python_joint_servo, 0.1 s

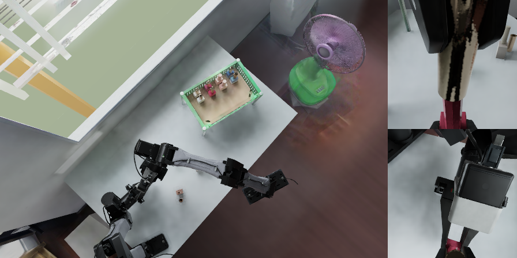R joints 47 133 128 -65 -44 -72, 267 149 151, -35 65 -68, 83 55 10, 16. L joints 1 96 19 40 69 37, 267 161 64, 29 -93 -23, -95 -30 -1, 22. Camera 194 -35 1322, 15 -8 -99, -46 -89 0
right.servo_j([0.822, 2.322, 2.227, -1.136, -0.760, -1.259])
right.gripper.move(0.016)
left.servo_j([0.012, 1.678, 0.330, 0.701, 1.204, 0.642])
left.gripper.move(0.022)

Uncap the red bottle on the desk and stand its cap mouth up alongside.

right.servo_j([0.819, 2.378, 2.232, -1.162, -0.799, -1.240])
right.gripper.move(0.000)
left.servo_j([0.007, 1.816, 0.303, 0.939, 1.239, 0.640])
left.gripper.move(0.000)
